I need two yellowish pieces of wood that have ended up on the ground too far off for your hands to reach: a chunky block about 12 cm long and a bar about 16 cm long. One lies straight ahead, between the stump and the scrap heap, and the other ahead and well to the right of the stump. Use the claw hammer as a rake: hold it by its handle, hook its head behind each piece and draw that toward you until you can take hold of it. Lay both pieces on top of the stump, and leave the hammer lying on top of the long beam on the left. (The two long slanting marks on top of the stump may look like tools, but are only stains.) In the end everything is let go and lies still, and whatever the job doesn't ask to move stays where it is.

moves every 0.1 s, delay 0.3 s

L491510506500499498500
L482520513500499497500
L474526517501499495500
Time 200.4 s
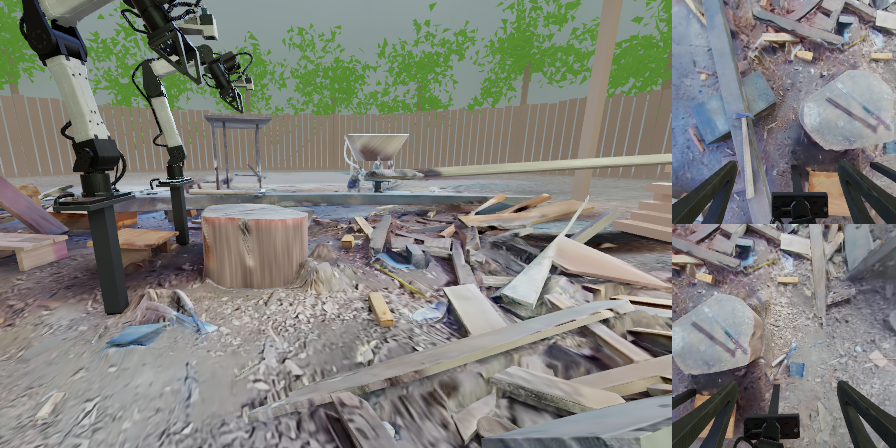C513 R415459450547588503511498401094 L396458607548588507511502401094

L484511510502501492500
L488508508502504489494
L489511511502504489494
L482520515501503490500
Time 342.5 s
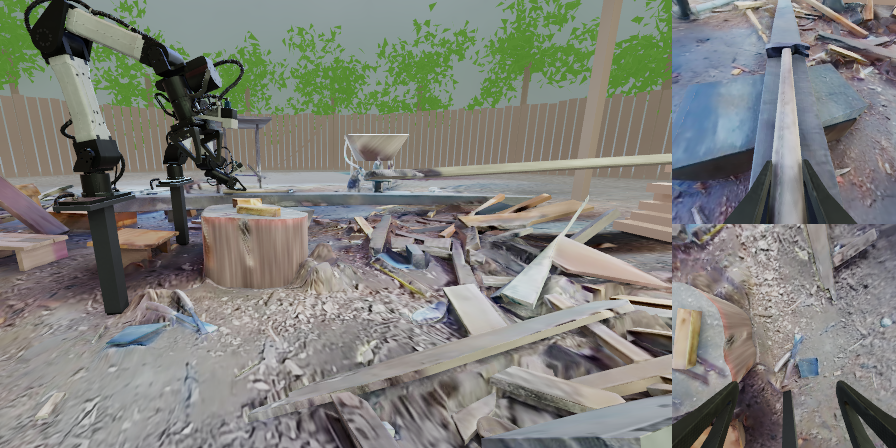C513 R421508449534594496489499401093 L379550662580552531536500407027

L497505497497499502490
L497505497497499501490
L497505497497499501490
L498503499498499502490
L499500501498499501490
L499500501498499501535
L499500501498499501535
L499500501498499501530
L499501500498499502500
L499501500498499502500
L498503499497499502500
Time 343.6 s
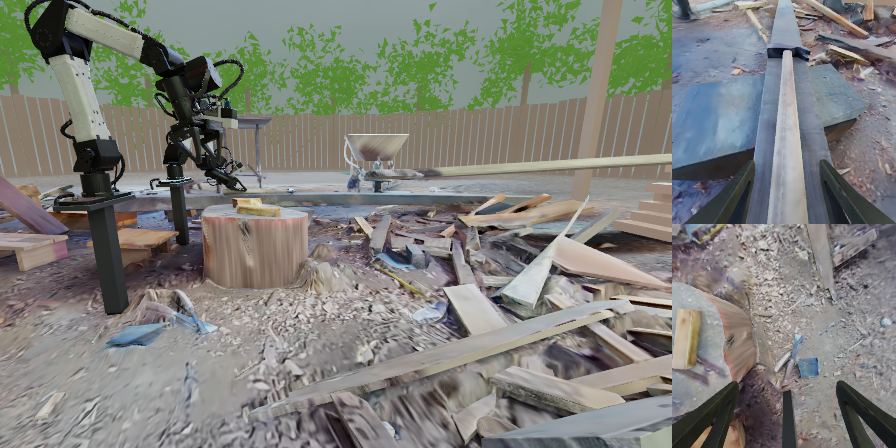C513 R421508449534594496489499401093 L379550662580552531536499407061

L498505497497499502500
L497484496497499502500
L497461495
L495443492498500504506
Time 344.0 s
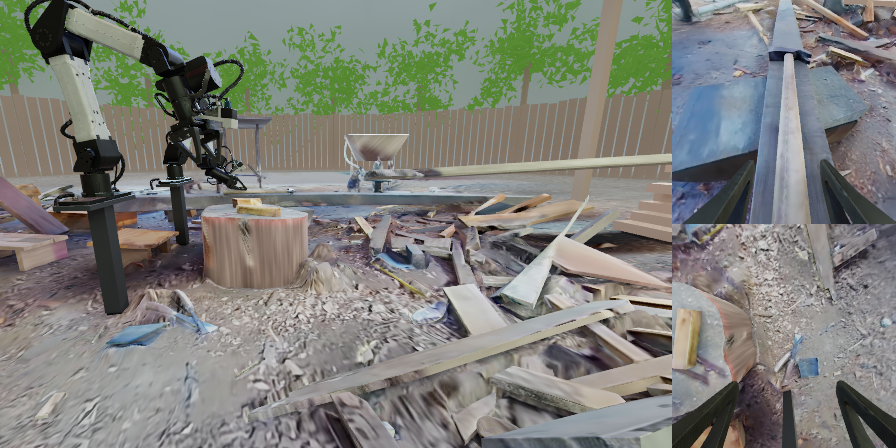C513 R421508449534594496489499401093 L380549663580552531537499407061

L492444483495500507506
L485459470487500514516
L481467465484500520513
L478468464483500524521
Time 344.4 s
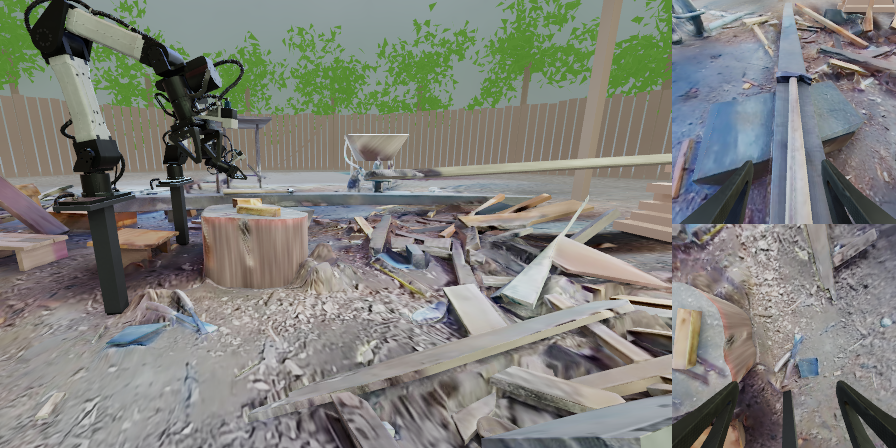C513 R421508449534594496489499401093 L380528665580549535538506408066

L476469462482500527515
L479490466483501523508
L483510472485501517500
L486523479487501512500
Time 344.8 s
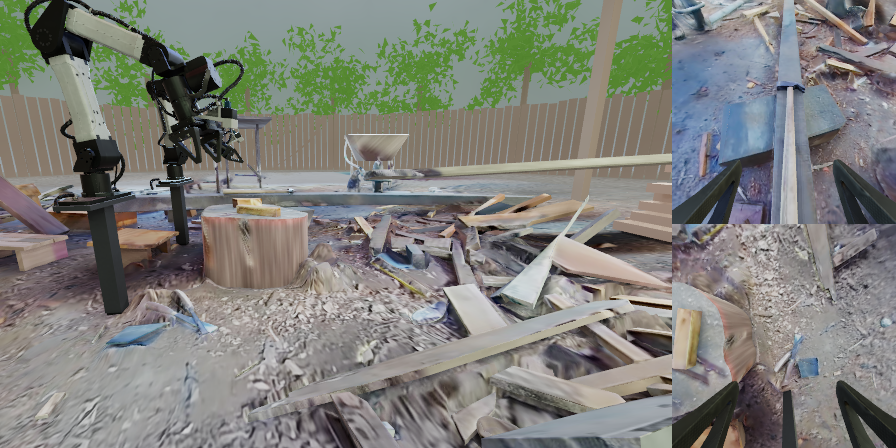C513 R421508449534594496489499401093 L376508660571562533538506408093

L491520486492501508500
L495513493496502505500
L497509497498502503500
L499507498
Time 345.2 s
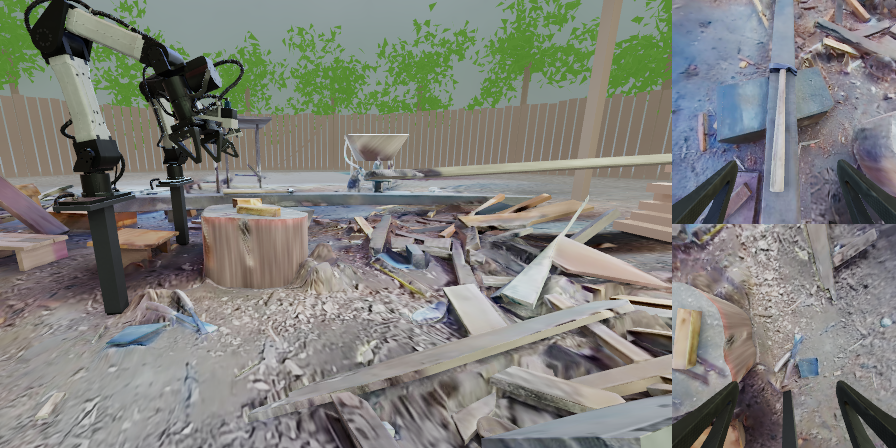C513 R421508449534594496489499401093 L373508654563573526538500408093

L500506499
L500504500
hold
hold
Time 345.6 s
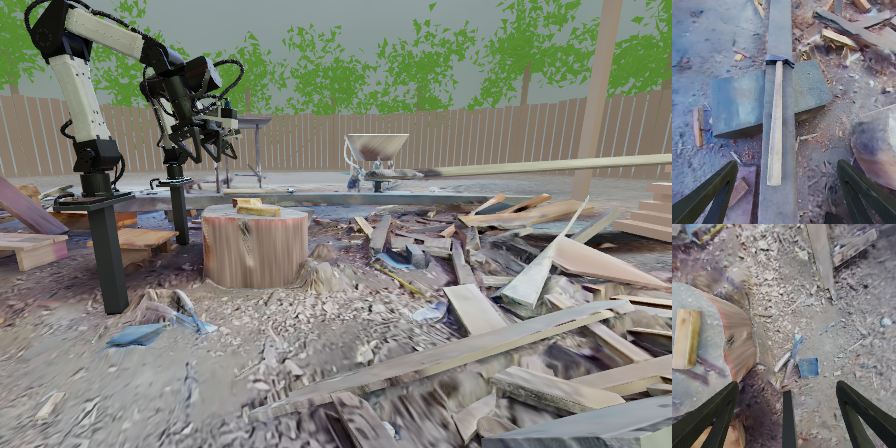C513 R421508449534594496489499401093 L372510653561575524537499407093

hold
hold
hold
hold
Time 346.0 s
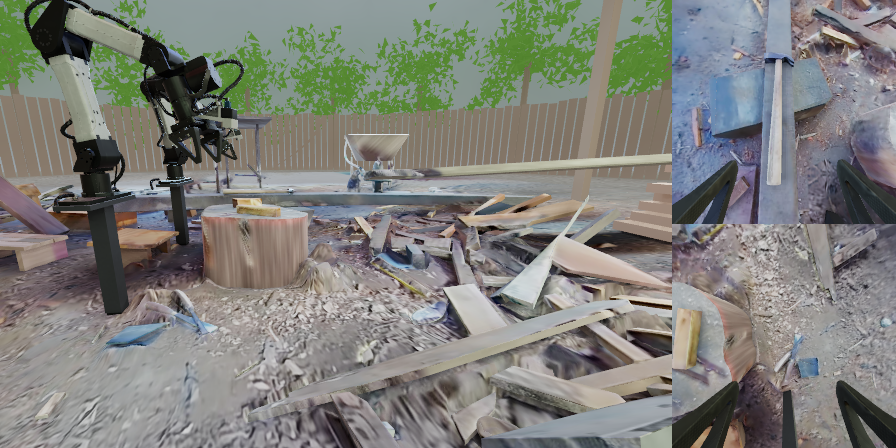C513 R421508449534594496489499401093 L372510653561576523536499407093

hold
hold
hold
hold
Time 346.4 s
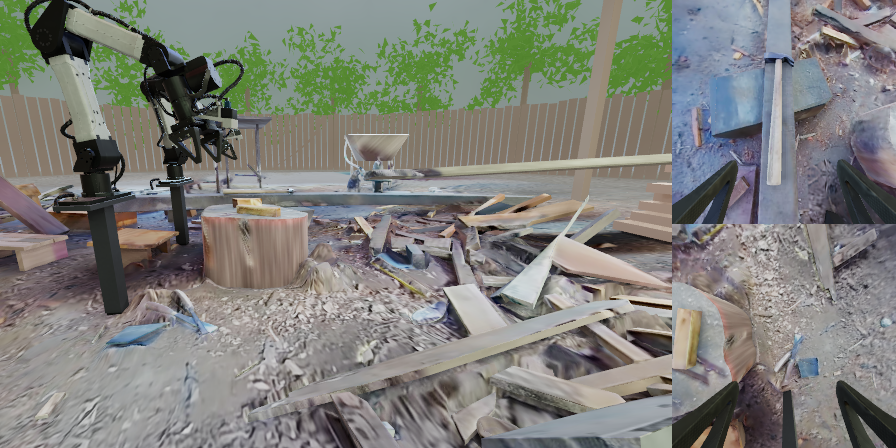C513 R421508449534594496489499401093 L372510653561576523536499407093

hold
hold
hold
hold
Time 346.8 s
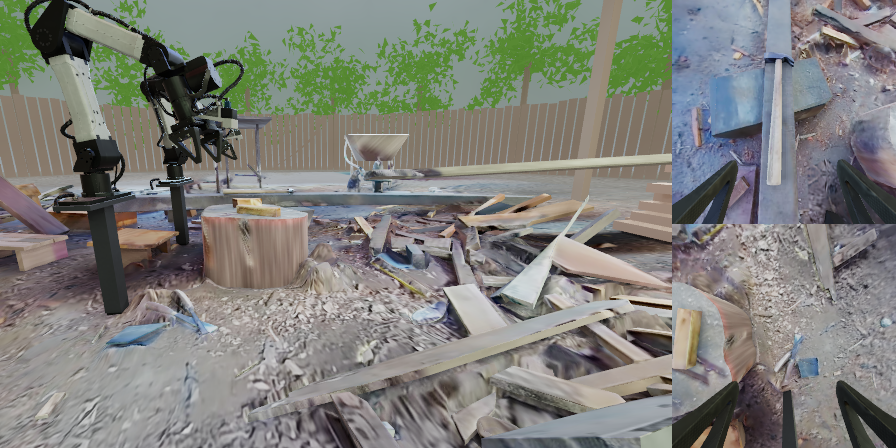C513 R421508449534594496489499401093 L372510653561576523536499407093

done
